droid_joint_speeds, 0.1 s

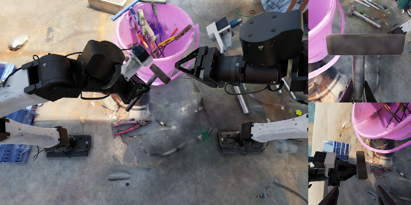R joints 71 76 102 -61 8 71, 136 -81 405, 39 72 -57, 11 -65 -75, 60. L joints -69 81 89 -51 2 -19, 133 30 311, 23 -69 -69, -82 -52 25, 16. Camera -88 8 745, 36 -1 -93, -2 -100 0

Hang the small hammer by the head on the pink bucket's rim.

[0.00, -0.02, -0.03, 0.02, 0.00, 0.00, 0.37, 0.00, 0.00, 0.00, -0.01, 0.00, 0.00, 1.00]
